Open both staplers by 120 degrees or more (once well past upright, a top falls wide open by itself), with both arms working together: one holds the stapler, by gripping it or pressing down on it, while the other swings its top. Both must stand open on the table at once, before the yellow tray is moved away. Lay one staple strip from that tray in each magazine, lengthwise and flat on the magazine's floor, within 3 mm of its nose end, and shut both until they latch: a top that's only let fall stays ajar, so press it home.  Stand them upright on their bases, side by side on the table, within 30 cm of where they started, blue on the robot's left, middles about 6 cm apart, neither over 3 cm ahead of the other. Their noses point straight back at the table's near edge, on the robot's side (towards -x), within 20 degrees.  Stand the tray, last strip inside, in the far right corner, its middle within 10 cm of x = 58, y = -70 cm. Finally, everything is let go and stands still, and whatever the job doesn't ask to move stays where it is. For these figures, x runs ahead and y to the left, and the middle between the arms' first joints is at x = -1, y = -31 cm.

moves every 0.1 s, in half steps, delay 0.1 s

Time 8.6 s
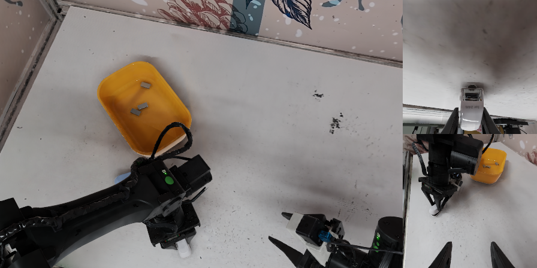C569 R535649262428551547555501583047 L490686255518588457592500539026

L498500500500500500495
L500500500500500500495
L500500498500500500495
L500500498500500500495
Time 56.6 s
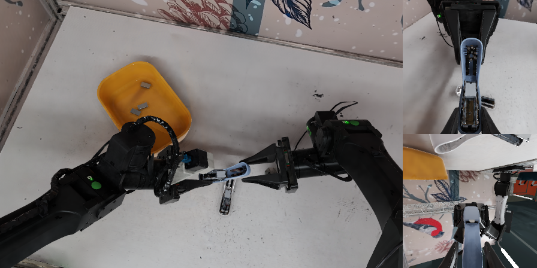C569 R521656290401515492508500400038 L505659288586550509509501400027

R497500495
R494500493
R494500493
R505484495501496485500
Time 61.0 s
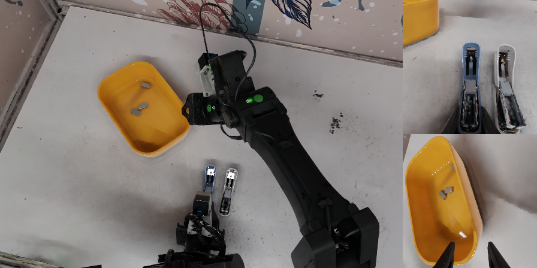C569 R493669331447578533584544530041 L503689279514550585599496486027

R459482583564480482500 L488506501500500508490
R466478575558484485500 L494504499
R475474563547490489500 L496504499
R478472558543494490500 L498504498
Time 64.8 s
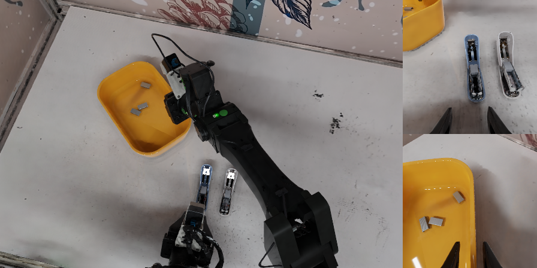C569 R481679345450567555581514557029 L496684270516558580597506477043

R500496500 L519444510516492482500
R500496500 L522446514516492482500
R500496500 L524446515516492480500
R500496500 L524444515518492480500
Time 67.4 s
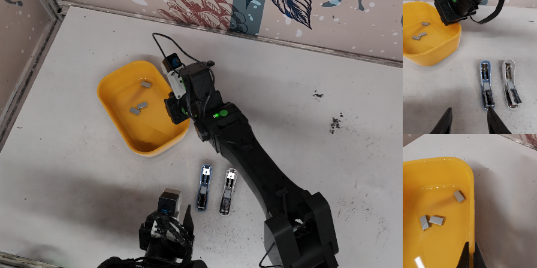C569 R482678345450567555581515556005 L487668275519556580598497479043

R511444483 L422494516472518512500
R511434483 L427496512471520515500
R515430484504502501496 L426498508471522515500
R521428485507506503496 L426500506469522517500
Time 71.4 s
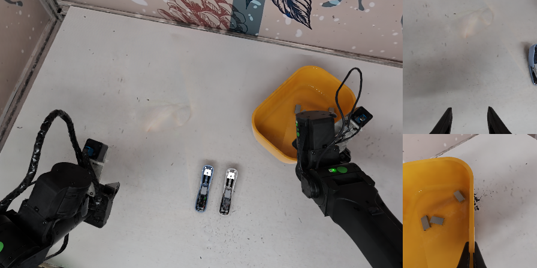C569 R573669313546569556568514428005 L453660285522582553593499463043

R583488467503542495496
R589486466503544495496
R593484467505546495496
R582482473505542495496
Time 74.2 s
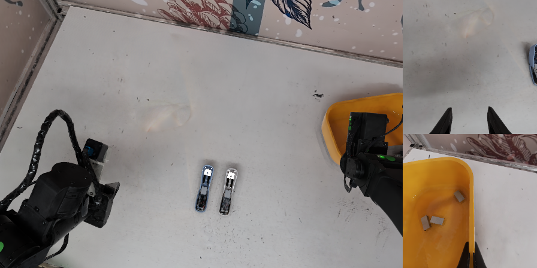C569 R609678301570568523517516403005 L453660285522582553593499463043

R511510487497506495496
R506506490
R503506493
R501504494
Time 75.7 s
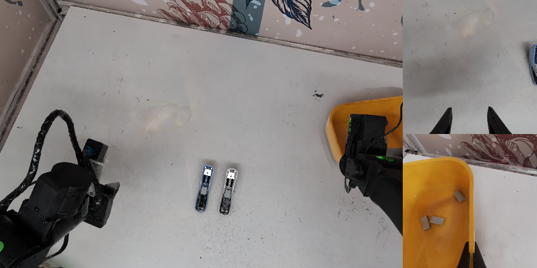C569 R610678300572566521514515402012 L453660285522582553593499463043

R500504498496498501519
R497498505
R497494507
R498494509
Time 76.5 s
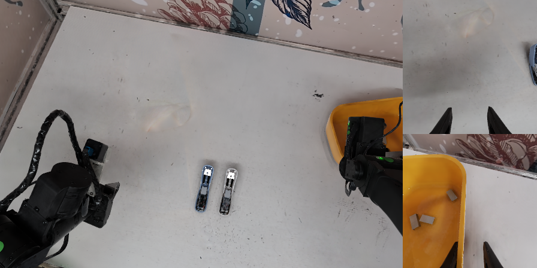C569 R611679297572567516515508401030 L453660285522582553593499463043

R503388514510478508500
R501428524507464515500
R499470533500454518500
R497488540496446519500
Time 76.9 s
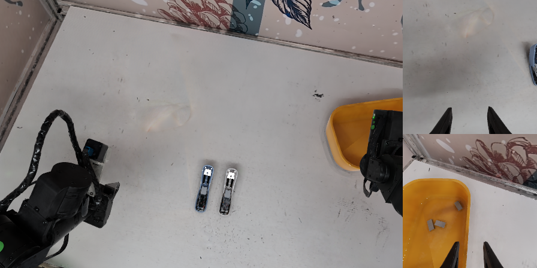C569 R613666297568570524525509403030 L453660285522582553593499463043

R491490543498442519500
R488486548500438518500
R487480550502438518500
R487476552502436518500
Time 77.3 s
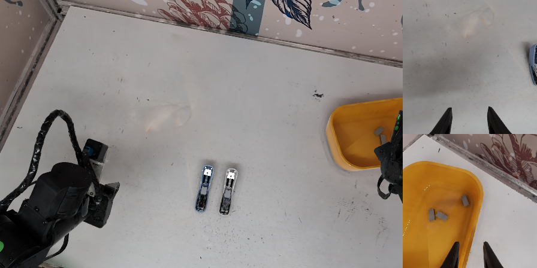C569 R615670299553579531546504411030 L453660285522582553593499463043

R488472554502436516500
R489468560503436514500
R487470562501436512500
R486484556494436512500
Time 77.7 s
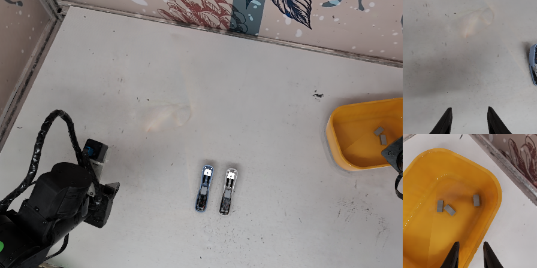C569 R616668304538583540567504426030 L453660285522582553593499463043

R484496549490436512500
R485496544490438510500
R485492542490438508500
R485490542490438508500
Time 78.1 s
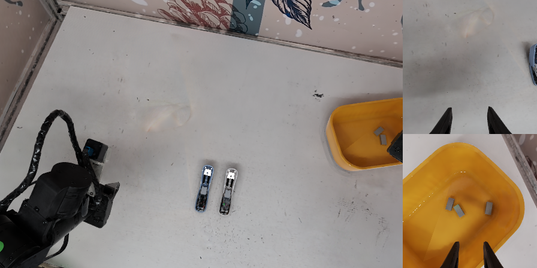C569 R617670308526588540582502443030 L453660285522582553593499463043

R486490540489438507500
R486492536489438507500
R486498530487440505500
R484502528487442505500
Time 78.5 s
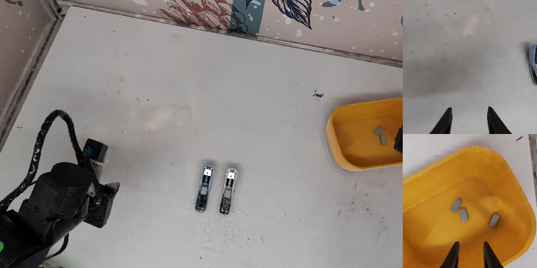C569 R618671312514592537594499467030 L453660285522582553593499463043

R485518526489454507500
R484528522492464508500
R486526518495476507500
R486520518500484508500
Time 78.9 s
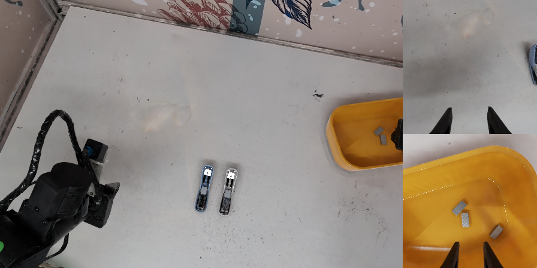C569 R618676315507595530599497487030 L453660285522582553593499463043

R488510521504490507500
R491504525508492506500
R492502526508494506500
R492502526508496506500
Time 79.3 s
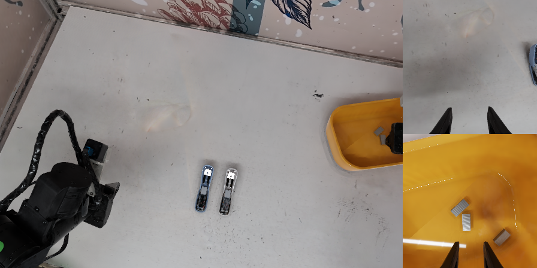C569 R618681314505596527600497490030 L453660285522582553593499463043

R492500528510496506500
R492500528510496506500
R492498530510496506500
R492494530510496506500
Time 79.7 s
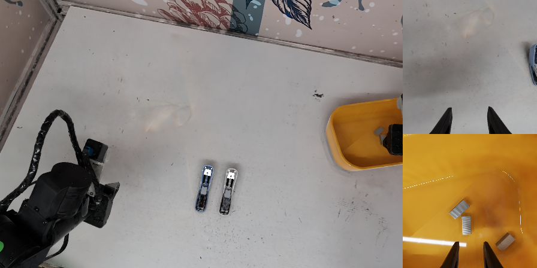C569 R618684314505597525600498491030 L453660285522582553593499463043

R492490528512496506500
R492484526512496506500
R491484525512496506500
R491484525512496506500
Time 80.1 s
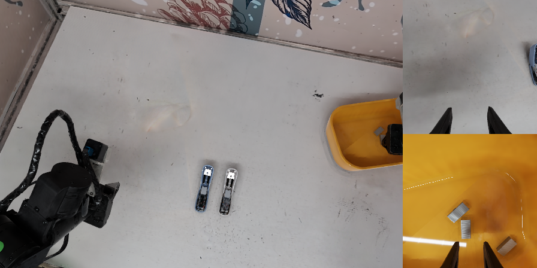C569 R618685315504597525600498491030 L453660285522582553593499463043

R491482525512498506500
R493484524511498504500
R494488520509498502500
R494494512
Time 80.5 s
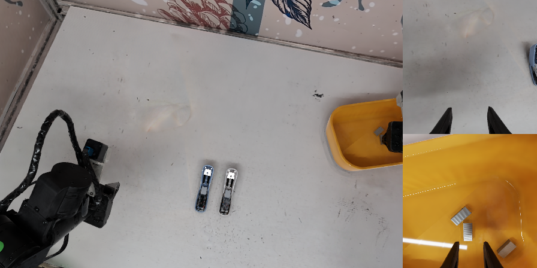C569 R618684317503596528600499492030 L453660285522582553593499463043

R495498505
R497500503
hold
hold
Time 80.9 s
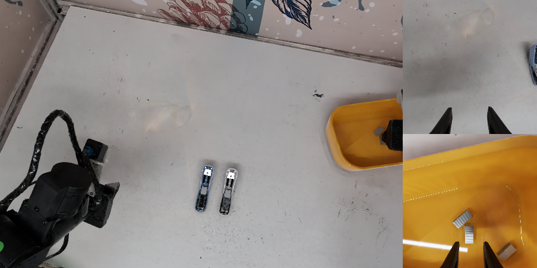C569 R617683318502595530600500492030 L453660285522582553593499463043

hold
R500510498
R497520497
R495526495
R494532491
R493536487
R493534487
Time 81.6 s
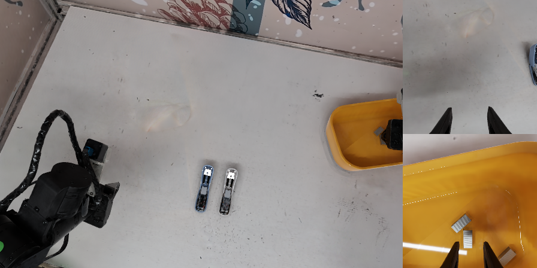C569 R618684319503595532600499492030 L453660285522582553593499463043

R493534487494500501500
R493538485493500504500
R493540485493500504500
R493538485493500504500
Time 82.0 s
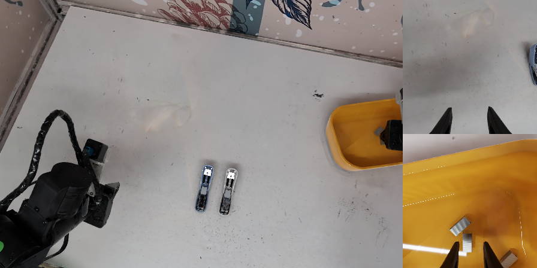C569 R618685319503595532600499492030 L453660285522582553593499463043

R492534483492500502500
R492528483494500501500
R492526483494500501500
R492524483492500502500
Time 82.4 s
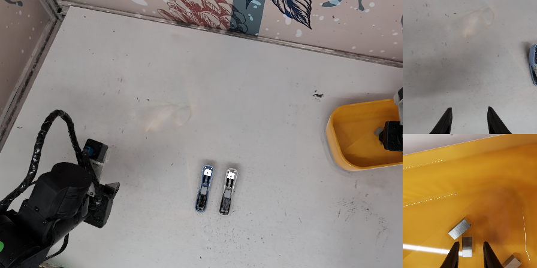C569 R618687319503595532600499492030 L453660285522582553593499463043

R493518485494500501500
R493516487
R495514489
R497506495
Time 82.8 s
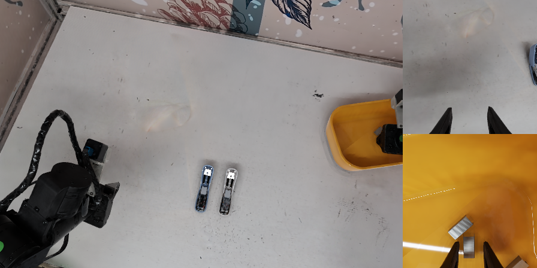C569 R617689318502595531600500492030 L453660285522582553593499463043

R497506495
R497504495
R497506495
R497504495
R497506495
R497506495
R497506495
R497506495
R499506494
R497506495496500501494
R497506495496500501494
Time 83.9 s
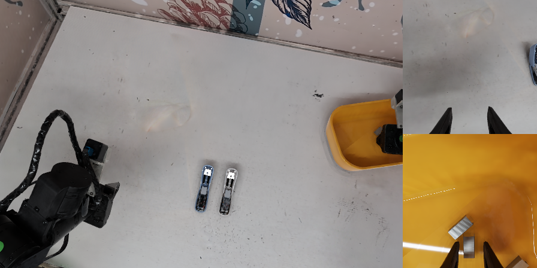C569 R617689318502595531600500492028 L453660285522582553593499463044

R499504494496500501488
R501504494496500501488
R501504494498500500488
R505504493498502500491
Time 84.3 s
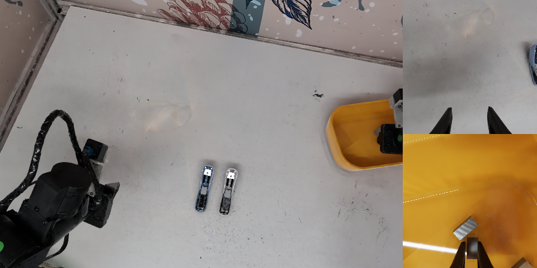C569 R616689318501595531600501493014 L453660285522582553593499463044

R506504492498502498493
R506504492498502498494
R507504494498502498495
R507504494498502498495
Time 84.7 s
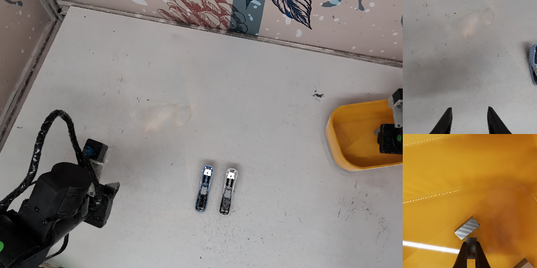C569 R616689318501595531600501493011 L453660285522582553593499463044

R505472493498502498504
R505438493
R504402489502502498500
R502364491510502498500
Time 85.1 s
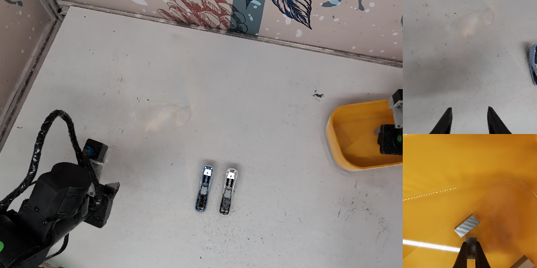C569 R615689316501596527600501493011 L453660285522582553593499463044

R487342497520500498500
R489352507523500495500
R475352508528500496500
R452384498522502497500
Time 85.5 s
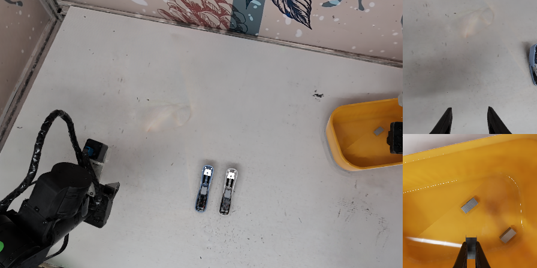C569 R615676314502595530600500493011 L453660285522582553593499463044

R426408488516502500500
R415422486515500501500
R416430490512502499500
R424436490512506499500
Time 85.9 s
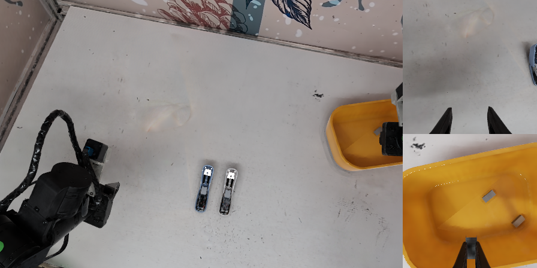C569 R601668310501595531600501495011 L453660285522582553593499463044

R426442490512508497500
R425450486508510498500
R423454486506510499500
R423456486504510501500
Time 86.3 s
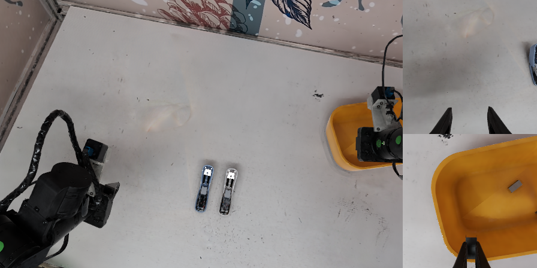C569 R587667307501596528600500494011 L453660285522582553593499463044

R452458488506510501500
R451460484504512501500
R444462480502512502500
R429464475498512500500
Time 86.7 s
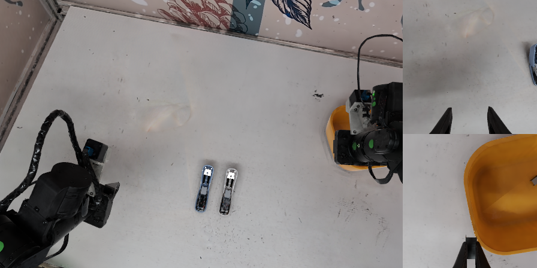C569 R579668304502597526600500492011 L453660285522582553593499463044

R443462482502508502500
R444462480500508502500
R443464476500510502500
R432464472498512502500
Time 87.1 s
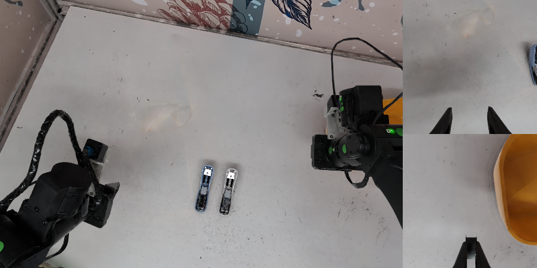C569 R568669301502598521600500491011 L453660285522582553593499463044

R446464479500508502500
R442466478500508502500
R441466476498512502500
R431468475498512502500
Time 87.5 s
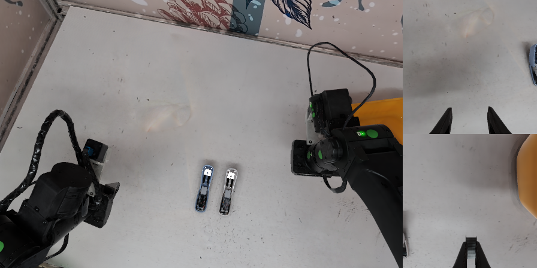C569 R557669297503599515599499489011 L453660285522582553593499463044

R445466482501510504500
R443468484501510504500
R441468485499512504500
R428470481497512505500
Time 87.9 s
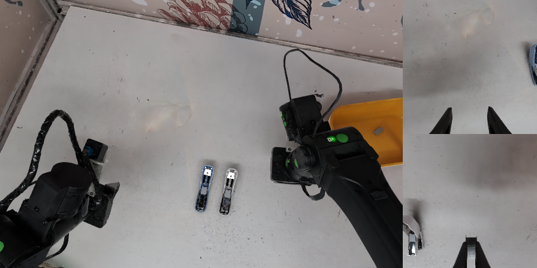C569 R547670292503599511599499487011 L453660285522582553593499463044

R441470491499508504500
R439476491497508505500
R436484488493510504500
R423486485491510504500
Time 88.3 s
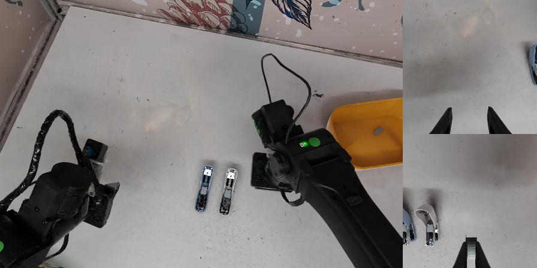C569 R537669289503600508599498487011 L453660285522582553593499463044

R409484477491510506500
R408484474489510507500
R412482473490512508500
R412488475489512507500
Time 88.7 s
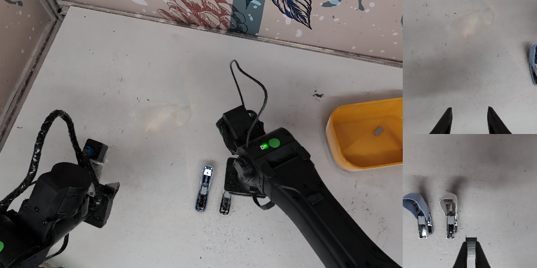C569 R522670284503600502599498486011 L453660285522582553593499463044

R412492473487512505500
R423494476489510505500
R436504481490508502500
R454510486492508500500
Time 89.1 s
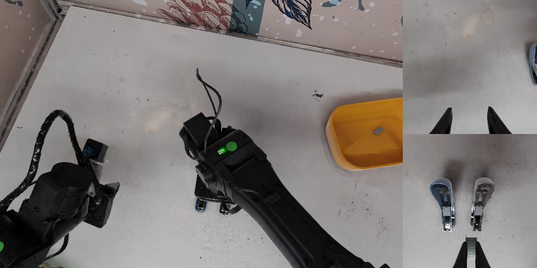C569 R511672281502600497599497484011 L453660285522582553593499463044

R462512494493506497500
R473502498496506499500
R480500500498504498500
R486498503
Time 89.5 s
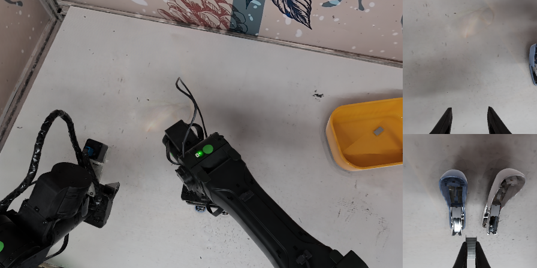C569 R505678279505600493598494483011 L453660285522582553593499463044

R485500505502502498500
R485502507
R485500507503500497500
R486498511
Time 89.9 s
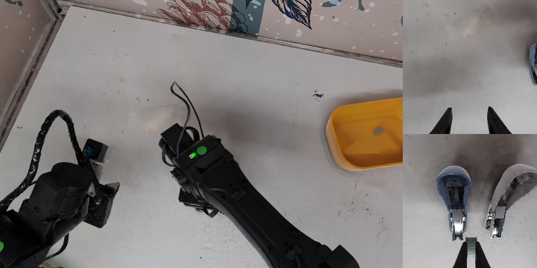C569 R505680279507599491598491483011 L453660285522582553593499463044

R487498513504500499500
R487496515
R487492515
R489486513
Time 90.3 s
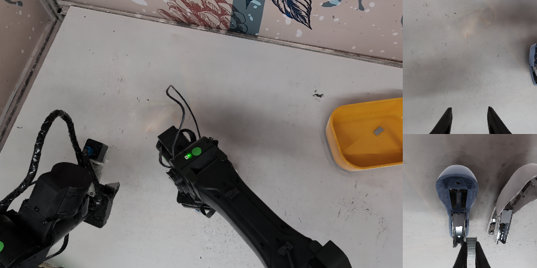C569 R504683278509599491598490484011 L453660285522582553593499463044

R489482513506500501500
R490480512506500501500
R490480512
R492482512
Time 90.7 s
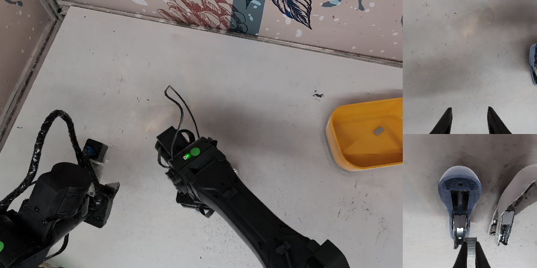C569 R503683279509599492598490484011 L453660285522582553593499463044

R495486507
R500492500
R502496498
hold
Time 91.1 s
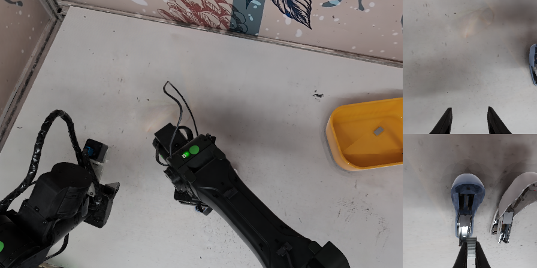C569 R503681280508599494598491484011 L453660285522582553593499463044

hold
hold
hold
hold
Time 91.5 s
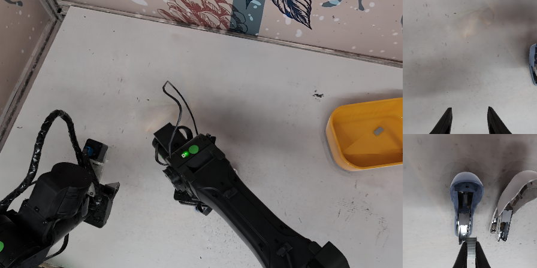C569 R503681280509599493598490483011 L453660285522582553593499463044

hold
R497508497500502500500
R496516491500504500500
R494526491
R498532490
R500530492
R503524495
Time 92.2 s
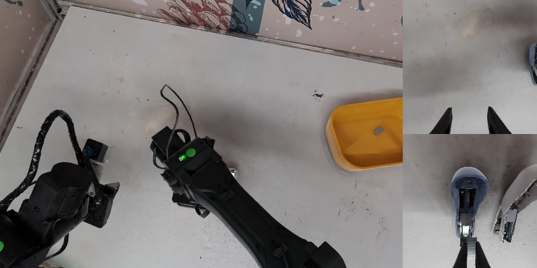C569 R502683279509599493598490482011 L453660285522582553593499463044

R503516495
R503514495
R505514493
R505514493
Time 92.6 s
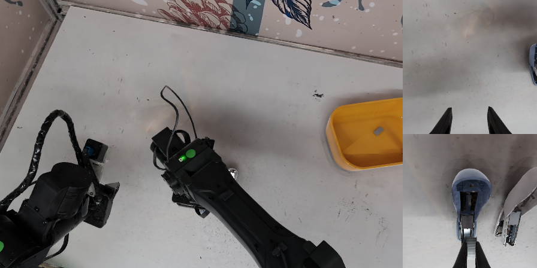C569 R502684279509599494598490482011 L453660285522582553593499463044

R505512493
R501506496
R498504498
R496502499
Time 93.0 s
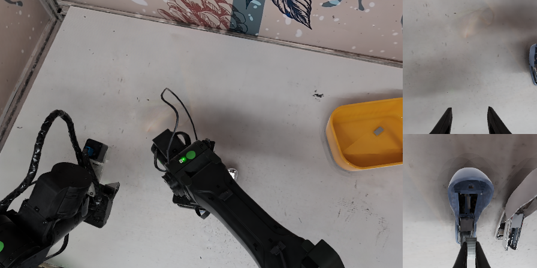C569 R502685279509599493598490482011 L453660285522582553593499463044

R496500499
R494500499
R490500502
R490500502
R488500503
R486498503
R486498503
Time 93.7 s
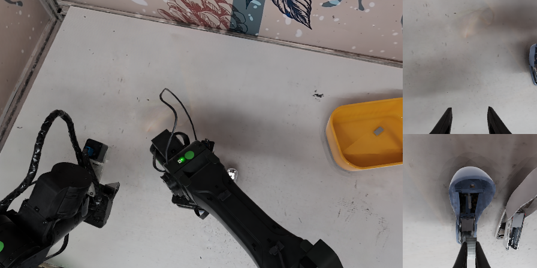C569 R502685279510599493598489482011 L453660285522582553593499463044

R486498503
R489498505
R491500506502502508500
R494500508503504514500
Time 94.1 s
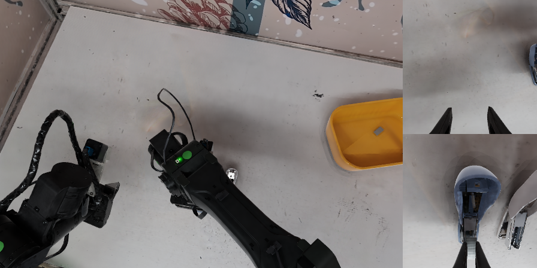C569 R501685279510599493598489482011 L453660285522582553593499463044

R495502507502506518500
R495502507503508522500
R495500507500506520500
R495500505500504516500
